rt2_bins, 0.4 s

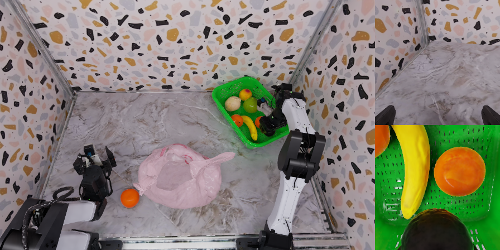R 466 -394 77, 12 2 -99, 37 -93 2, 48. L 332 335 122, 91 37 -18, 36 -93 -9, 94. Camera -82 -14 924, 56 -2 -83, -2 -100 1

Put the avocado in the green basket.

0 130 124 110 128 128 127 238 128 128 128 128 128 128 0
